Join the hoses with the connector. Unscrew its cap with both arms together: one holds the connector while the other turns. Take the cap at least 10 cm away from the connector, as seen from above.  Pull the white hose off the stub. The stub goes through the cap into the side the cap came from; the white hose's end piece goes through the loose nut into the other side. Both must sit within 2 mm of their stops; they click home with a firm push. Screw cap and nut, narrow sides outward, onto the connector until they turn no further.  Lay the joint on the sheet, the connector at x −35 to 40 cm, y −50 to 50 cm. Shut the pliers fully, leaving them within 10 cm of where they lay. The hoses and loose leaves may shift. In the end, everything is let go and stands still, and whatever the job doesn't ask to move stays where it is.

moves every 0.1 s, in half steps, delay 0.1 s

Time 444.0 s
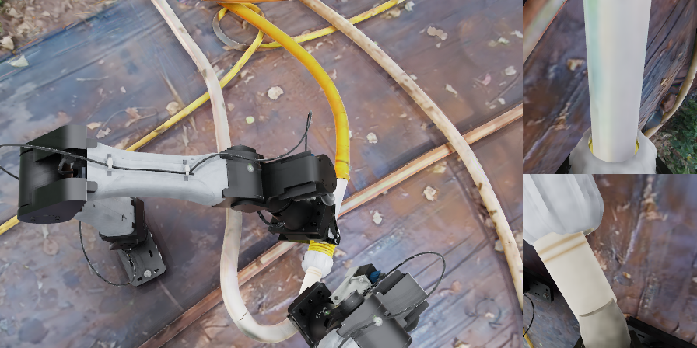C574 R514710254467592523558539429025 L528719283555577466578439488046

R486526467519506486490 L503502507
R485528469521508485490 L503502507
R484528473520510487490 L503502507
R486528477519510489490 L502502508
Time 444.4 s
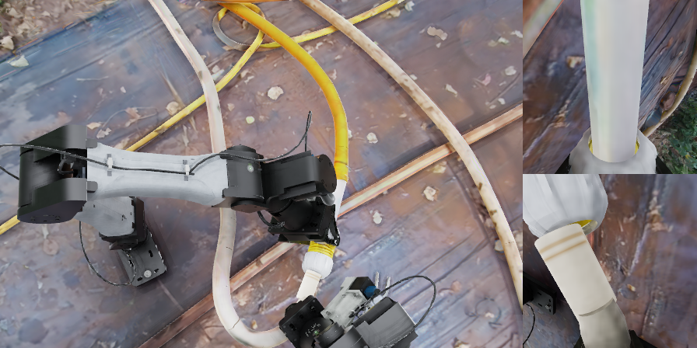C574 R513711253475589538558545433025 L528719282555576466578439488046

R487530480518512490490 L502502508
R488530482520514491490 L501500506
R486530484522514493490 L501502506
R487524487514512497490 L501502506
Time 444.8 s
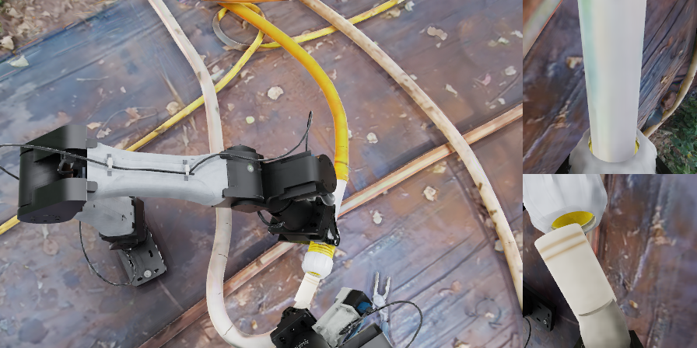C574 R512714252484584551559550437025 L528719282555576466578439487046

R489520488504508501490 L501500506
R493516488499508504490 L502500504
R495516490499508504490 L502500504
R495518490498506503490
